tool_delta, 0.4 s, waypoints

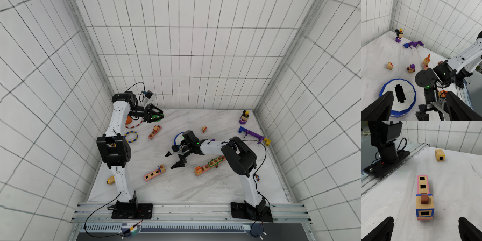R -62 805 371, -86 30 -41, -43 1 90, 78. L -102 570 528, 97 25 7, 16 -39 -91, 62. Camera 893, 0 76 65, 100 0 0

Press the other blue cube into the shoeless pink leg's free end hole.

R550459387464481551499 L500500500500500500501
